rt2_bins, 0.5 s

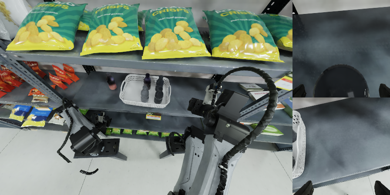R 158 -288 163, 74 -22 -63, -33 -94 -6, 81. L 302 349 -297, 82 -27 -51, -29 -96 3, 93. Camera -85 -2 561, 59 -4 -81, -4 -100 2

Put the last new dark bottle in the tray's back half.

0 128 128 128 128 128 128 32 128 127 127 127 129 128 210
